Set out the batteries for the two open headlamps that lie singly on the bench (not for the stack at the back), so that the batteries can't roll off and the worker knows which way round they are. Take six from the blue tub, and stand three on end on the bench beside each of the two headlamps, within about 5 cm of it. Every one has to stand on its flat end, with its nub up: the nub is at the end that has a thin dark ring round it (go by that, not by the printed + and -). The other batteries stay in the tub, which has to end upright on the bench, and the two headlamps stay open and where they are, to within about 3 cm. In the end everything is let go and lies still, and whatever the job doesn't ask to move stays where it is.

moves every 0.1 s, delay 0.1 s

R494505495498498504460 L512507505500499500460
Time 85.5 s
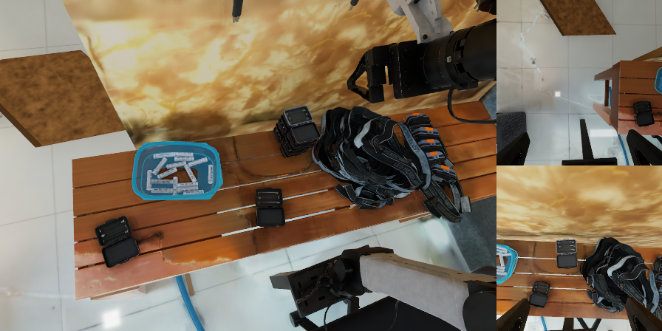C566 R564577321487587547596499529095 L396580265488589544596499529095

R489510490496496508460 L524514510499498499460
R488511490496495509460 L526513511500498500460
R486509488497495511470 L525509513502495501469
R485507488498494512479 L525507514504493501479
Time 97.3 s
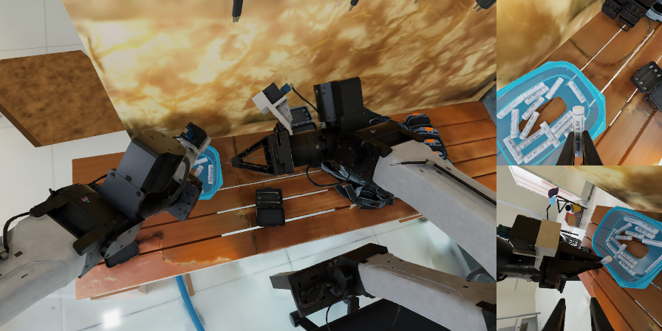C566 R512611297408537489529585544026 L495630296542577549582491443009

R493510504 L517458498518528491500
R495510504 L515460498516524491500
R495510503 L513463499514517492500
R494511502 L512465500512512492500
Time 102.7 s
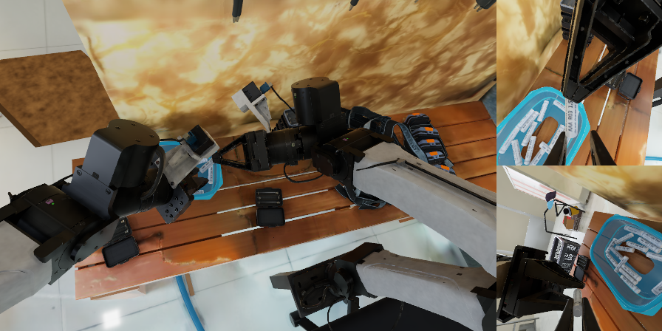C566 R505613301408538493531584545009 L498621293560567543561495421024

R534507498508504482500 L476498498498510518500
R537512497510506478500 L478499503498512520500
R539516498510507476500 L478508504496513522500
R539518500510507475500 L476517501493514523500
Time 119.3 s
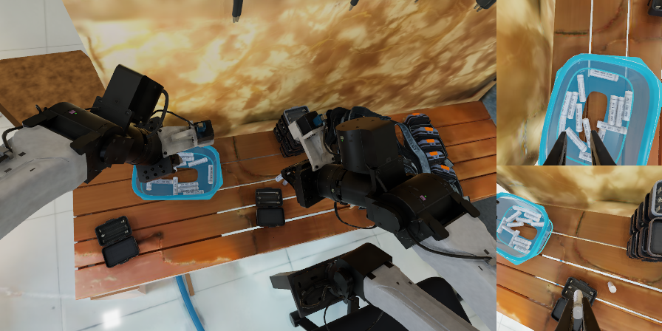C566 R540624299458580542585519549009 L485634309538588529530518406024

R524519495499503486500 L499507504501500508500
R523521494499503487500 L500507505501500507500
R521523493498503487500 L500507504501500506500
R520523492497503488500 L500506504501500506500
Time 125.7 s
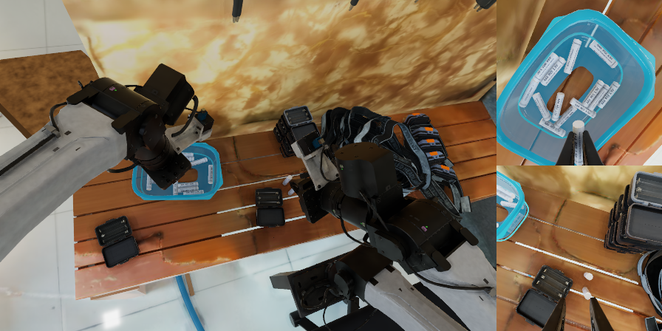C566 R546628297469579553584496555025 L483636300516598507571494430009

R488480494509491501500 L495479470485477489500
R487480495510491501500 L495479468485477489500
R488481495510492501500 L496477470485476488500
R487481496510492501500 L497474471486476488500
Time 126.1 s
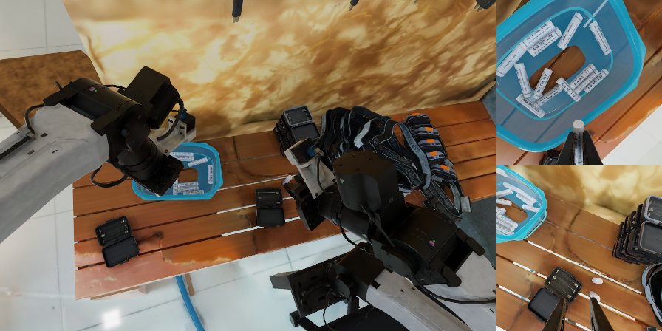C566 R542625294463575555577493563025 L482635293523597498584479450009

R487481497510492502500 L498473473486476488500
R487480498511493503500 L501471474487476488500
R486479498512493503500 L503470474486477488500
R485480498512492503500 L507468477486477488500
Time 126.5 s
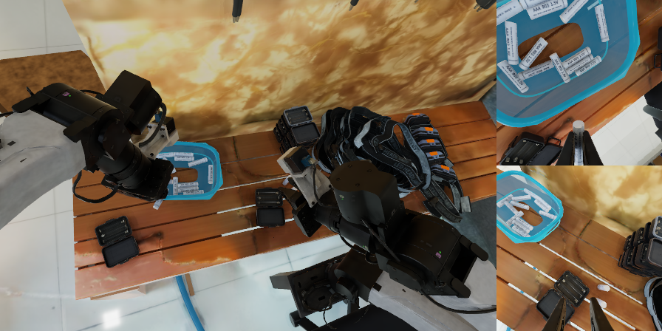C566 R538622292457570556571488569025 L481632287533594492591467475009

R485482498511493503500 L511466481486476488500
R486482499511493503500 L514467486486476488500
R485482498512493503500 L516468490485476488500
R486481498512493503500 L518470495485476488500
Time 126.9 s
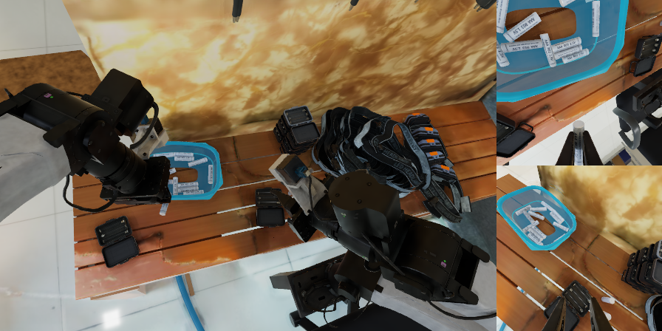C566 R533618290450564558564483575025 L484627284543590490590457501009

R486481497512493503500 L520469499485476488500
R486481498512493503500 L521469504486476488500
R486481498512493504500 L522470507486477488500
R486481498512493504500 L523473509486477488500
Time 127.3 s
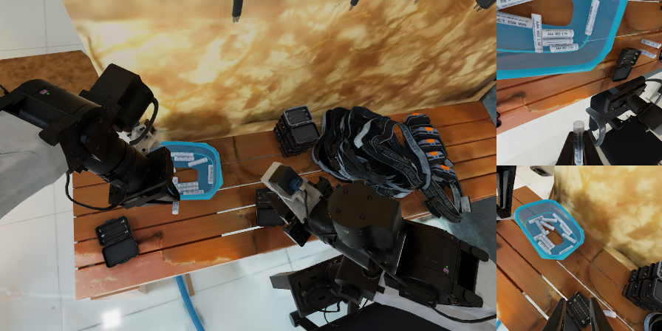C566 R528614288443558558557477579025 L489623284552584488583453529009

R485480497512492504500 L523476510486477488500
R484479497512492504500 L523479511485477488500
R484480497511492504500 L523480512485477488500
R483481498511492504500 L524479513485477487500
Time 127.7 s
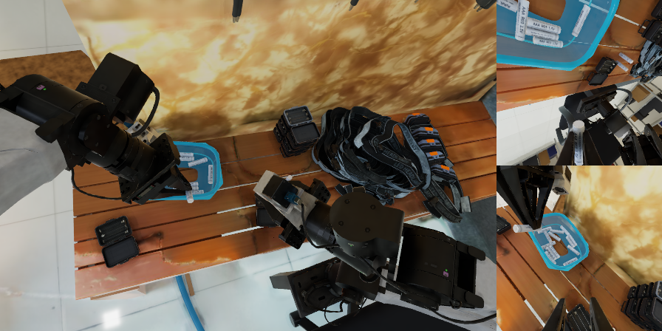C566 R524610286437551558550470581025 L494619287561578492569451553009

R482482498511492504500 L525478513486477487500
R480484498511492503500 L526479511486477487500
R480485498511492503500 L525480509486479488500
R485487500509494503500 L518483504489485490500
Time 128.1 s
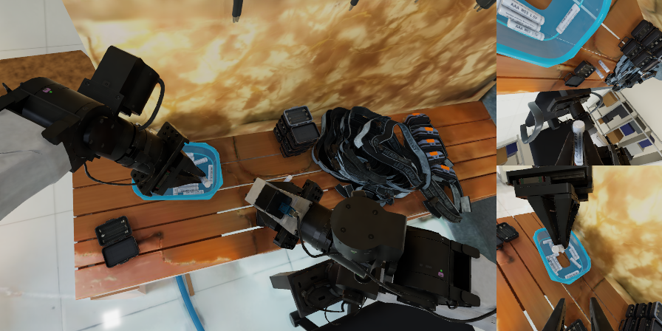C566 R519607285430545556544464582025 L500616292569572498549454574009

R486488502509494504500 L512482502494491493500
R486489502508494504500 L507485499497496495500
R485491502507494504500 L505486496499499496500
R488491502505495503500 L505487495500500496500
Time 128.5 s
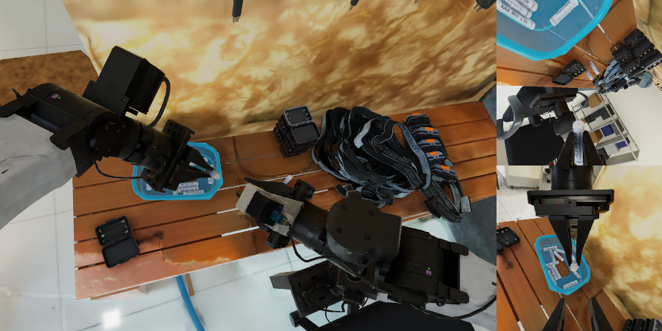C566 R515605285427540556539458582025 L502615294572569502538458582009

R489492503504496503500 L504487494500501496500
R490493504504497503500 L503488494501502497500
R490495504503497503500 L502488496
R490497505503498503500 L501490497
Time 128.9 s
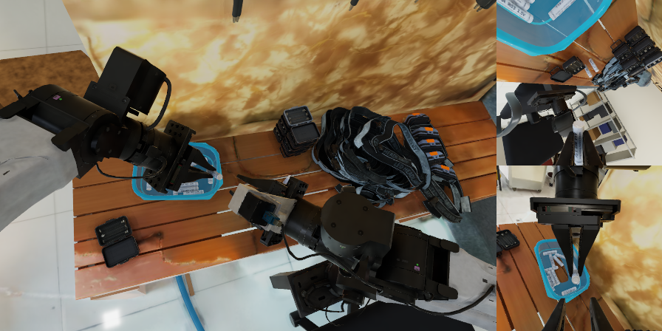C566 R512605286425538555537455582025 L503614294574568501537459583009

R492495504502498503500 L500492498
R494494502502498503500 L499496499
R496492501501499503500
R497493500501499503500
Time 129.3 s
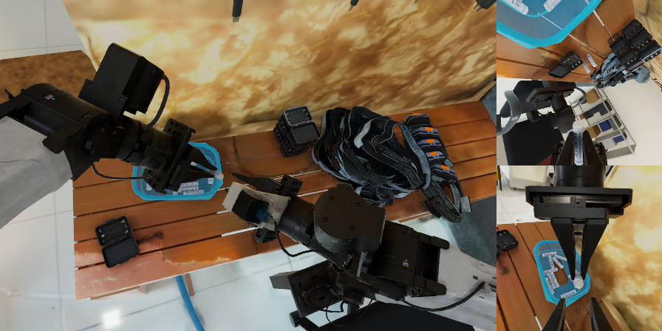C566 R511606287425537554536455581025 L504612293575566501537457582009

R497494500501499503500
R497494500501499503500
R498495500
R499497500
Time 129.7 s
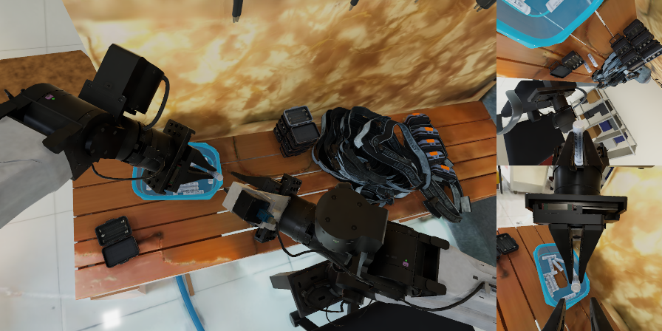C566 R510605287423535554537455581025 L504612293575567501538457582009

hold
hold
hold
hold
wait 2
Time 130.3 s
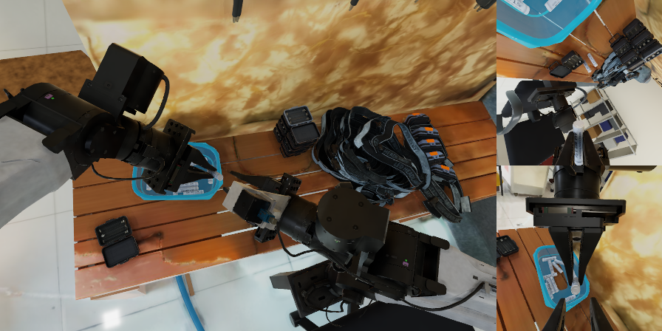C566 R510604287423534554537455581025 L504612293575567501538457582009

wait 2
R497502502
R493504504
R491505505
R490505504
R491503504
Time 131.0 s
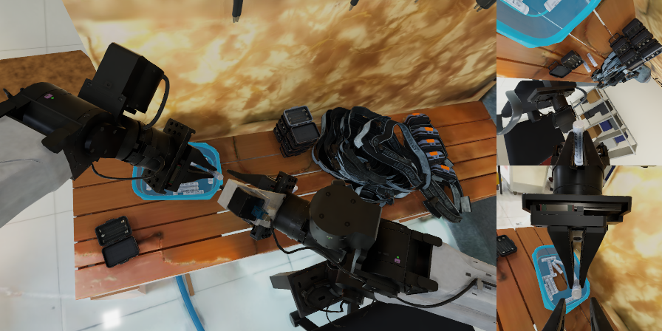C566 R508606288424535554536455581025 L504612293575567501538457582009

R491501504
R491501504
R493500502
R496499501
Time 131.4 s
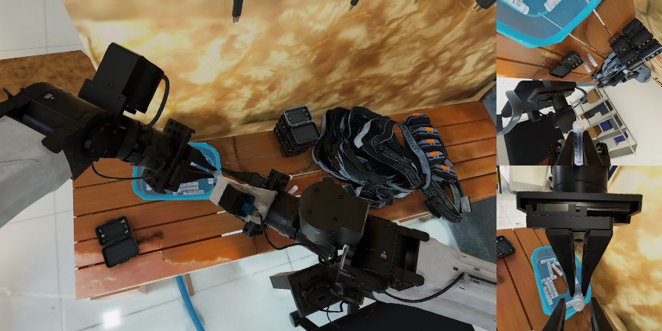C566 R506607289424535554536455581025 L504612293575567501538457582009

R498498500
hold
hold
hold
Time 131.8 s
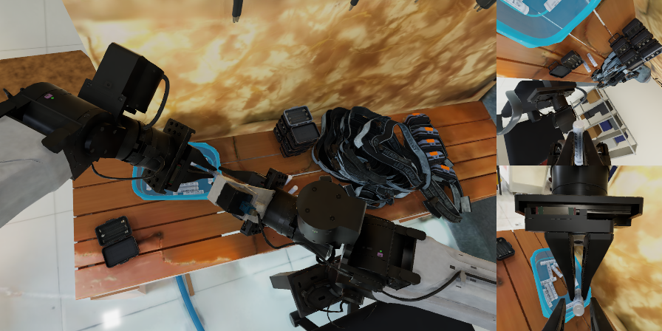C566 R505607289423535554537455581025 L504612293575567501538457582009

R499501500500500500483
R499501500500500500483
R500500500500500500491
R500501500
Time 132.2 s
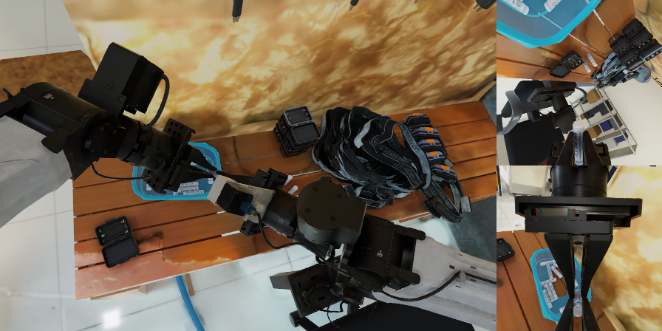C566 R505606289423534554537455581010 L504612293575567501538457582009

hold
hold
R500493499500500502500 L498497503500499500516
R501485499500501504500 L496494505501499500516
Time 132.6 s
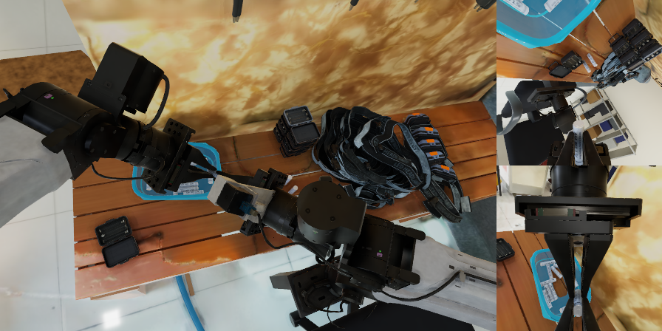C566 R505606289423534554537455581009 L504611293575567501538457582012

R505480494500501504500 L489488504503500500510
R509477490 L482486500503500501500
R518481490495506501500 L477489495510501504500
R527490495490511499500 L477489491517502506500
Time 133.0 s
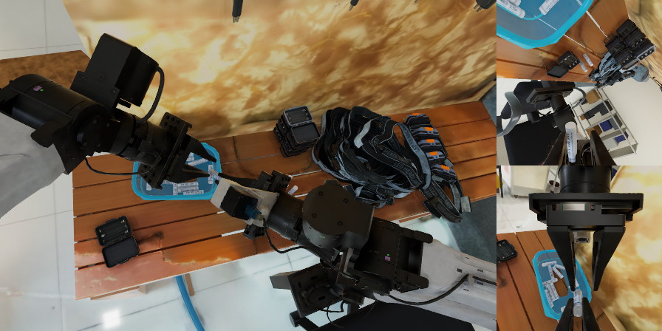C566 R506604287422533553537455581009 L501609294574567503538455581024

R535507502485516496500 L479490485523504508500
R539519505482518494500 L481495486526504508500
R539526506481519493500 L482500490527504509500
R539526506480519493500 L483503493528503509500
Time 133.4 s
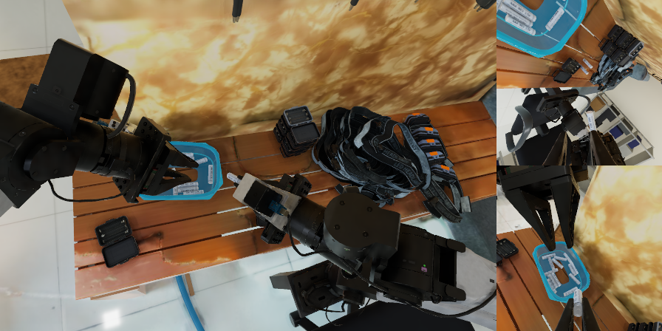C566 R515604286428539558546465581009 L494606290570570515543443570024

R540523508481520494500 L485502493529504509500
R541520507481520494500 L486500493530504509500
R540519505481519495500 L486499494531504509500
R539519503481518496500 L486498495531504509500
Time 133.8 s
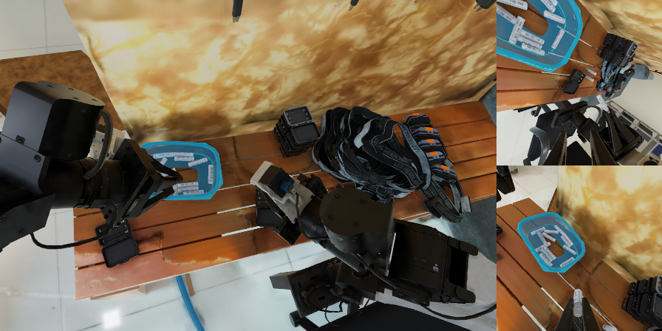C566 R525612289443555561559475577009 L489607285565571529550432553024

R538518501481517496500 L486498495531504509500
R537517499481516497500 L486498496531504509500
R536515498481516497500 L486497495532504509500
R534515497481515498500 L486496495532504509500
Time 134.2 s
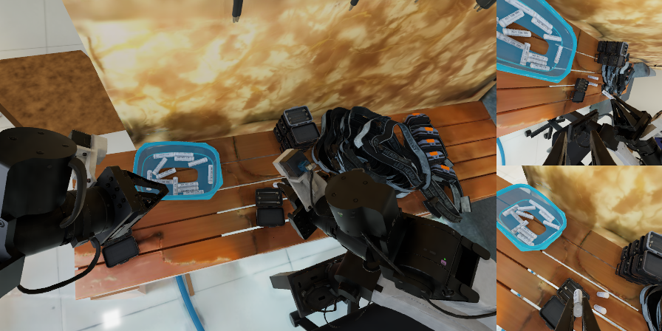C566 R537619292458568560573485567009 L483608281560566545558425532024

R522510494486509499500 L491495500524503506500
R518510493487508499500 L493494501523503505500
R516510493488506498500 L494495501521503505500
R518511496488508498500 L492499497520503505500
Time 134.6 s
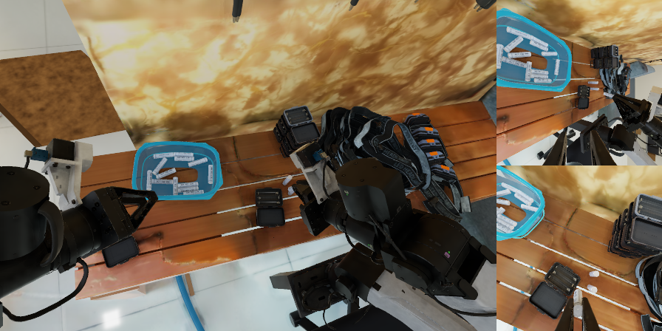C566 R545623292467576556581492558009 L480608278558559556564424513024

R514507496490506499500 L495496499516502504500
R508506494492504499500 L496495500515502503500
R506506494493503499500 L497496500514502503500
R506507495493503498500 L496499498513502503500
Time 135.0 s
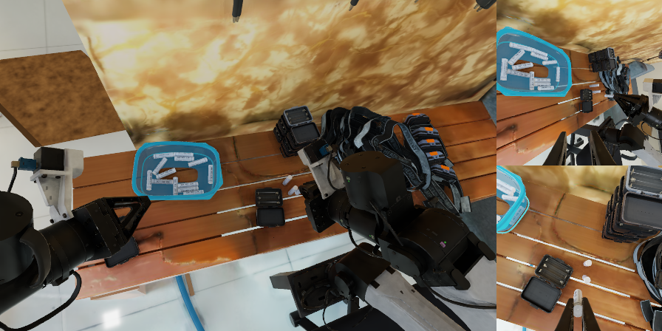C566 R549626293472581552585496552009 L478607277557553562567426502024

R508508496493504498500 L497498498512502503500
R508509495492505498500 L497497499512502503500
R508509495493505499500 L497497499512502503500
R508510494492505499500 L497498498511501503500
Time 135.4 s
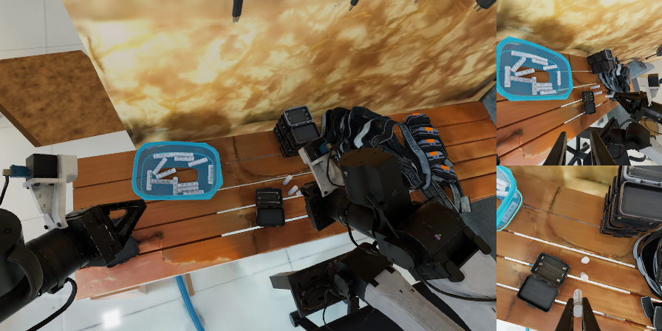C566 R550628293475583550587497549009 L476607276557550565569428495024

R507508494494504499500 L498499499509501502500
R505507493494502498500 L500499500507501501500
R504506493495501499500 L500499501505501500500
R504505493495501499500 L500500501504500500500
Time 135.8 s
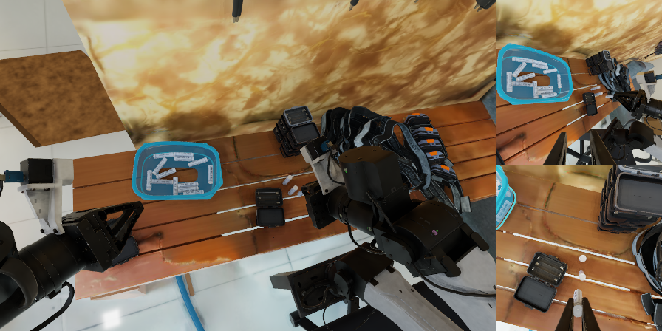C566 R551629293476584548588498547009 L476607276557547568570429491024

R504505493496501499500 L500500500504500500500
R503504493496501498500 L500501500504500500500
R503504494497501499500 L501500500503500500500
R502503496 L501498501
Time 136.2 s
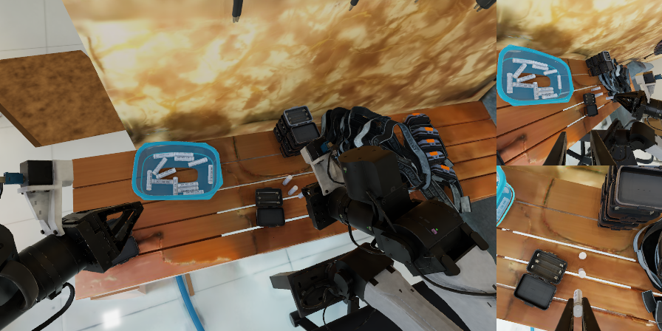C566 R552630293477585547589499546009 L475607276557546568570429490024

R502501498 L501497501
hold
hold
hold
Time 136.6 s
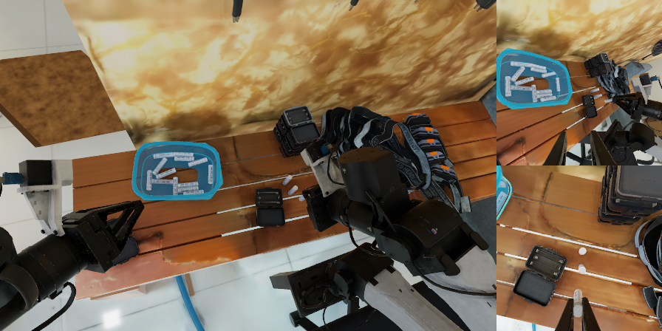C566 R552631292478586545589499546009 L476607276557544569570429488024

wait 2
R499510501
R499518501
R499519502
R498514505
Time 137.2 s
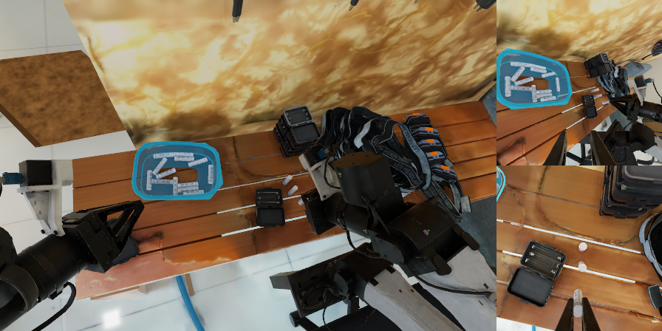C566 R553635290479588543589499546009 L476606276557544569570429488024

R496509508504500502500
R496508507504500502500
R496506507503500502500
R496501507503500502500
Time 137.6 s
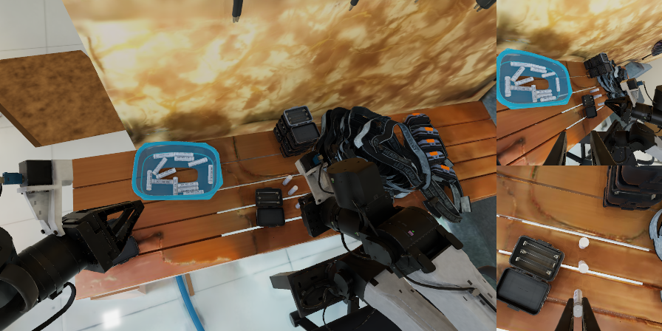C566 R553640290479588543589499546009 L476606276557544569570429488024

R496498506503500501500
R497497505
R498498504
R498498504
